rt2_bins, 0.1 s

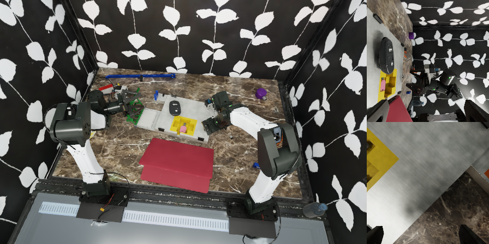R 350 -135 74, 30 20 -93, 54 -84 0, 84. L 392 213 167, 42 -91 -1, 2 -1 100, 84. Camera -175 -28 909, 54 4 -84, 9 -100 2

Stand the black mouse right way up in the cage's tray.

0 131 139 130 129 127 124 31 128 128 128 128 128 128 31
